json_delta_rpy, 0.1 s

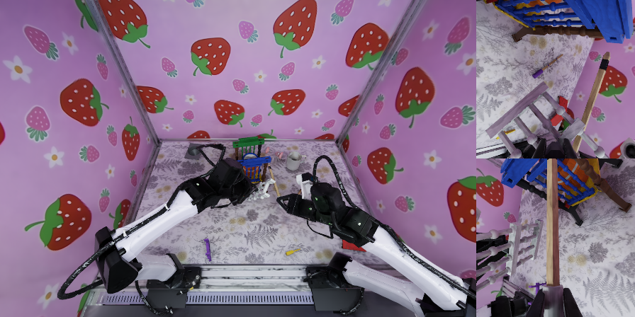R 201 -96 255, 56 64 -53, 11 -70 -71, 15. L 246 6 268, 42 -65 -64, 35 -53 77, 14. Camera -124 55 882, 64 0 -77, 0 -100 -1

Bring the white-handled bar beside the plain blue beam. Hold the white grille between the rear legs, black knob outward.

{"right": {"grip": 0.00}, "left": {"position": {"x": 1.0, "y": -0.2, "z": 0.6}, "rotation": {"roll": -0.2, "pitch": -0.2, "yaw": 0.0}, "grip": 0.00}}
